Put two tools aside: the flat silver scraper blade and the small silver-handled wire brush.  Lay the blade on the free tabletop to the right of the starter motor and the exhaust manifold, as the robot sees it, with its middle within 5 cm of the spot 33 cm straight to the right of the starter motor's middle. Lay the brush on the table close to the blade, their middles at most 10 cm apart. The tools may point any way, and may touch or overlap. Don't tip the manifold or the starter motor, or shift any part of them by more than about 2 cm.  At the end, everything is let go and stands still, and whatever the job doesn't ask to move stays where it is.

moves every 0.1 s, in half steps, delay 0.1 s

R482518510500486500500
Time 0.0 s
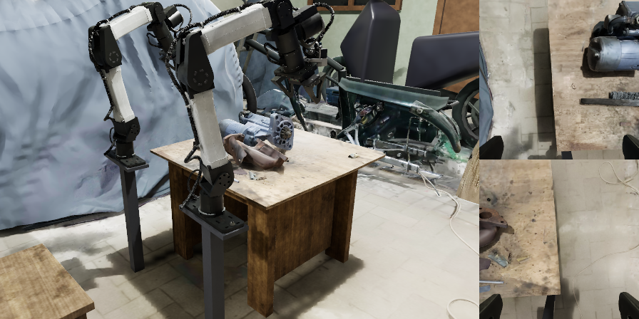C520 R547556524534591526561500421094 L447554652538588529564498423094

R462534521497472500500
R445548533497458500491
R435544543501448496491
R454522536504458493495
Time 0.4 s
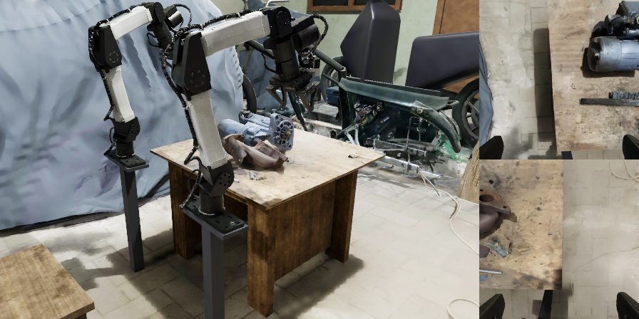C520 R542563525528593525570499428088 L447554652538588529564498423094

R454524536506458494495
R451528541506454494495
R456526536506462497500
R451528539506458497494
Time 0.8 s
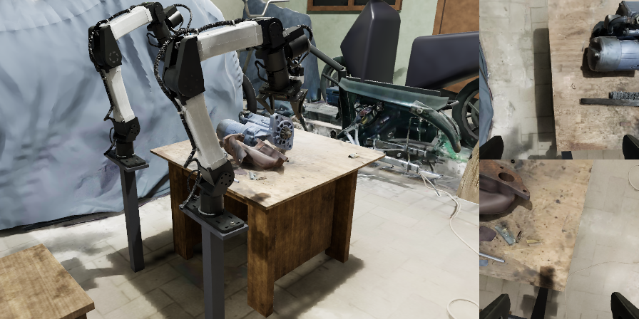C520 R534569530522593529583498444081 L447554652538588529564498423094

R449530540507454496494
R454526533506460497500
R449528534506458497495
R447532540506454497495
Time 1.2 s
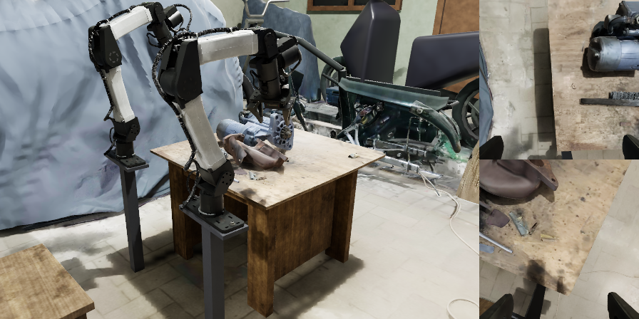C520 R527576533516593532592498460075 L447554652538588529564498423094

R452526534506462497500
R449530534506460500494
R447532537507456499494
R452526531507462499500
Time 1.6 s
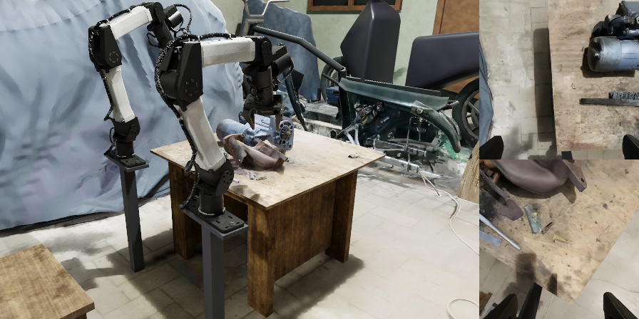C520 R521582538510594533597497477068 L447554652538588529564498423094

R448530533506460500495
R447532537507456499495
R452526531507464501500
R446532531506460503494
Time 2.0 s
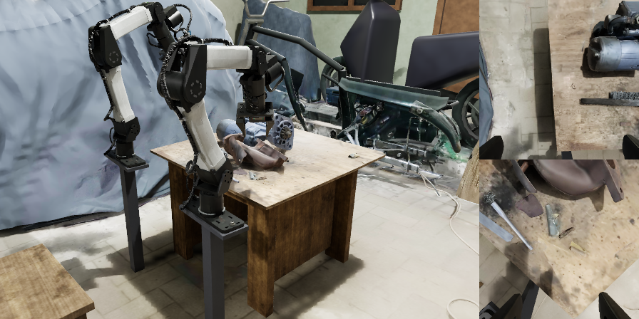C520 R512589542503594533600497500062 L447554652538588529564498423094

R445534536507456501494
R451530530504462501500
R446536531503460503495
R444542537503456503495
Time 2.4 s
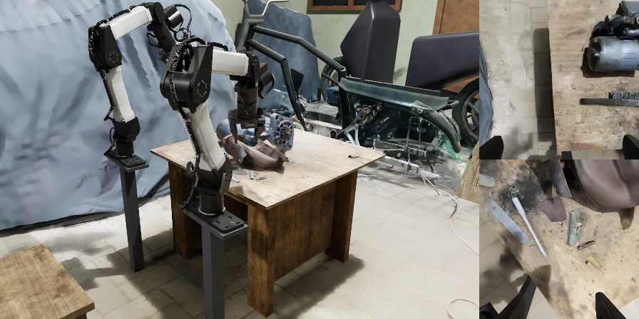C520 R507593545498594534599496515055 L447554652538588529564498423094

R449538529501464504500
R445542530500460506495
R444542534503456506495
R449536529503462506500
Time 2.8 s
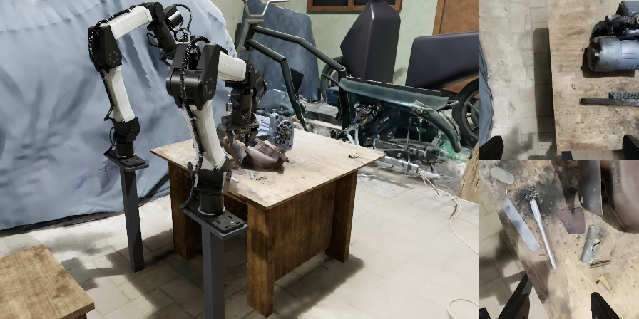C520 R500599550493595532595496532049 L447554652538588529564498423094

R442542527500460506494
R442542530500458506494
R446538526500464506500
R451538522500466506495
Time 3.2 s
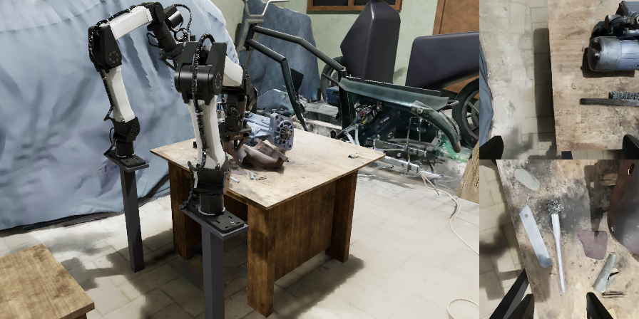C520 R493606554487595528587498550042 L447554652538588529564498423094

R453532519501468507495
R453530519501466507500
R455530514499470507500
R465520507499478507500
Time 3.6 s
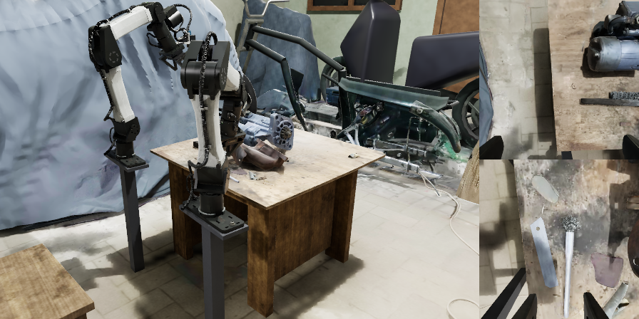C520 R488611557483595525579498562038 L447554652538588529564498423094

R468518504499480507500
R469516503499482507500
R469516503499482507500
R467516502499482507500
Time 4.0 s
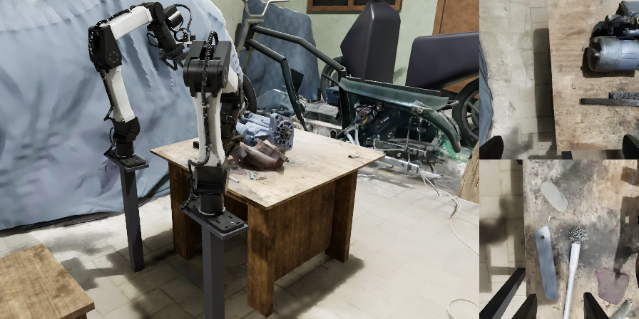C520 R486613559481595524574498567038 L447554652538588529564498423094

R467516502499484507500
R467516502497484509500
R470516499497486509500
R476512496497488509500
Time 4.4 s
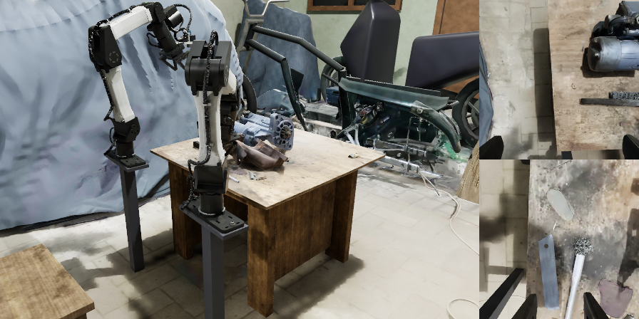C520 R484615560480595523570498571038 L447554652538588529564498423094

R479506496499490507500
R479506493497492509500
R480506492497492509500
R480506492497492509500
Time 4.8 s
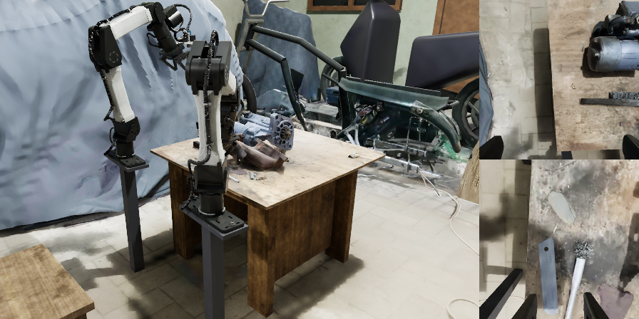C520 R483615561479595523569497572038 L447554652538588529564498423094

R483506492496494507500
R489504492496496504500
R493504493
R497502494
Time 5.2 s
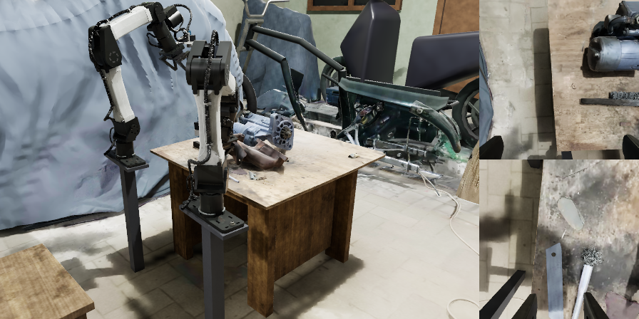C520 R481616560476595522567500574038 L447554652538588529564498423094

R500502494
R500502494
R501502496
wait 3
R493518501500498500494
R487532504500498500494
R486534506
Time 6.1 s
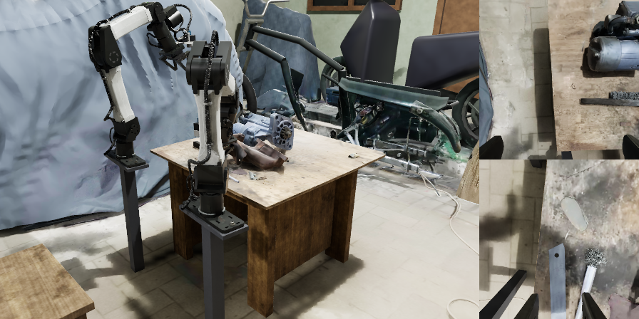C520 R480618559475595520566502575034 L447554652538588529564498423094

R489530517507498499500
R493520527513500498500
R496516527511502500500
R499514524510502499500
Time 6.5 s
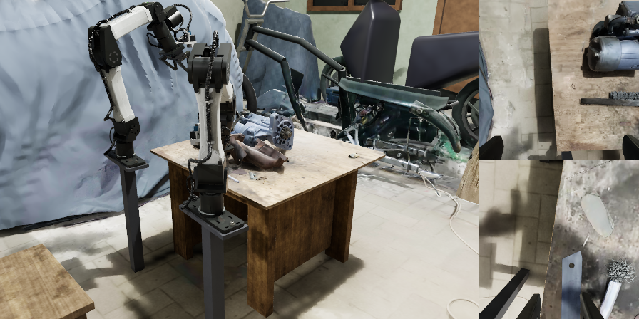C520 R478623558474595517564503577032 L447554652538588529564498423094

R500512523510504499500
R500512520508504500500
R502512518507504499500
R503512520507506499500
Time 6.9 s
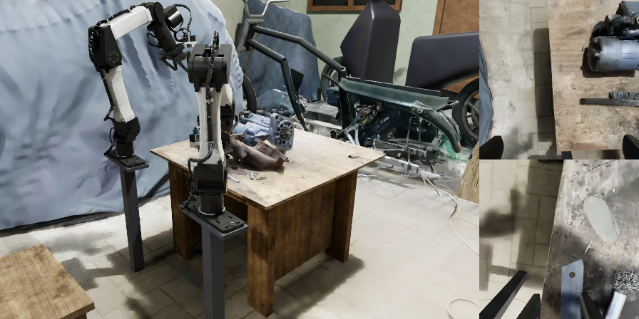C520 R477626559474595518563502577032 L447554652538588529564498423094

R502514518507506499500
R503514514506506500500
R503510514504504499500
R503510508
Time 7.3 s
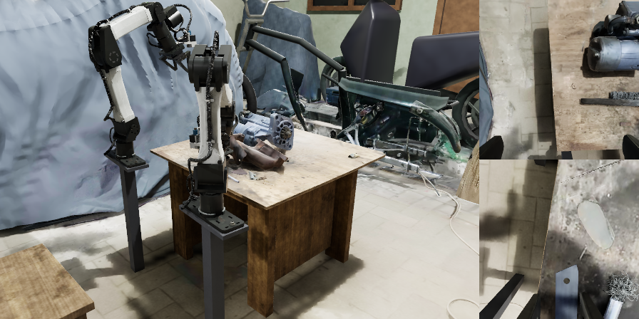C520 R477627560474594521563500577032 L447554652538588529564498423094

R504510507
R504510507
R504510507
R503510506
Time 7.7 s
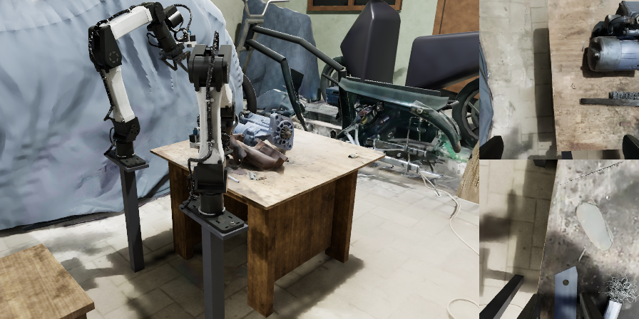C520 R477627561474594521563500577032 L447554652538588529564498423094

R504510504
R506510503
R506510500
R507510499
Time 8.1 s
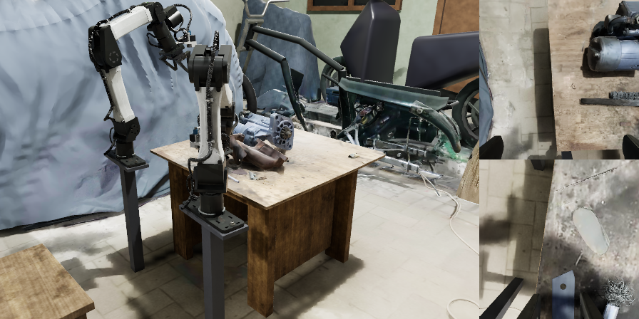C520 R477627561473594522564500577032 L447554652538588529564498423094

R507510499
R506510497
R506510497499502496468
R507510499499502496468
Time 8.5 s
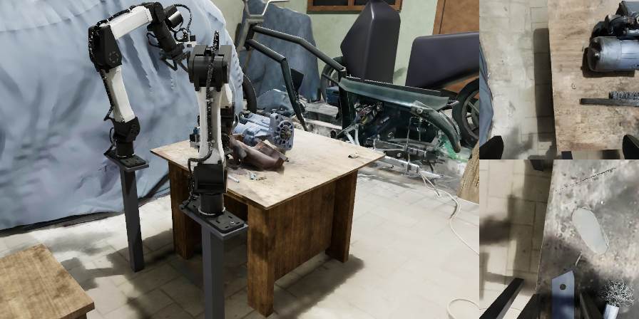C520 R476627562473594523564500576024 L447554652538588529564498423094

R508510494496502496485
R507508493496500496485
R507508493496500496485
R508488491496500496490
R508466491496500496490
R513436490494500494490
R517406491496500496490
R517398497
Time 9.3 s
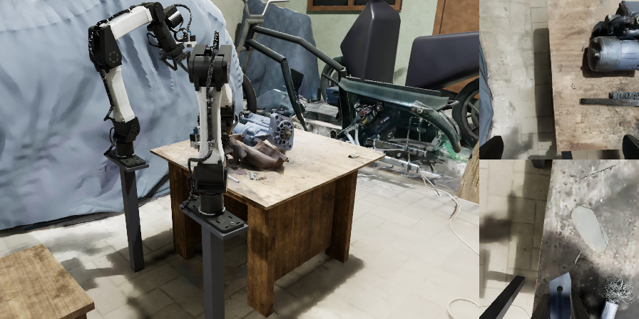C520 R477625561474595520565501576016 L447554652538588529564498423094

R517398500
R514426494
R511446491
R507454493
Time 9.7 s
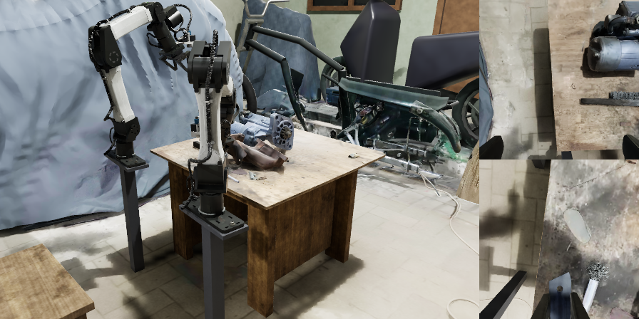C520 R478618562475595519565502576016 L447554652538588529564498423094

R507454499506498500490
R507452504508498500490
R509452506508500500490
R507456507510500499490
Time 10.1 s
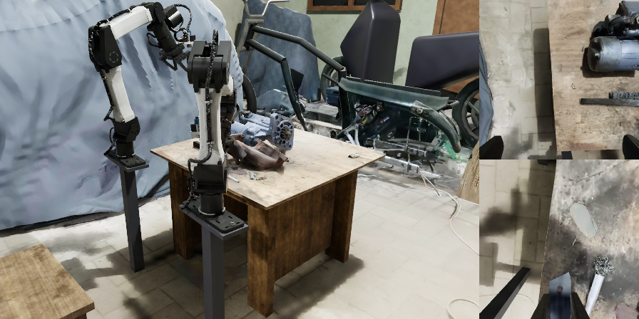C520 R479616560475595517565503576016 L447554652538588529564498423094

R503472503
R500490497
hold
hold
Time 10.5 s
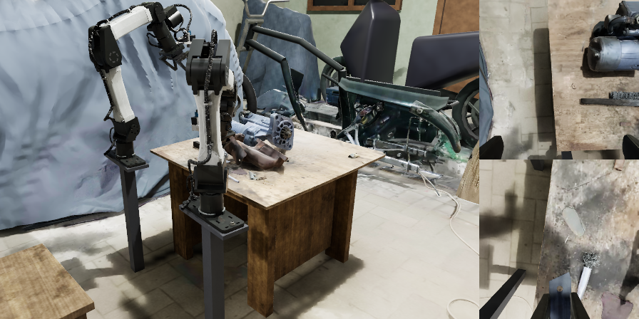C520 R479612561476595521565500576016 L447554652538588529564498423094

hold
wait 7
R523480508500506500490
R544458512500512500490
R574434516499518501490
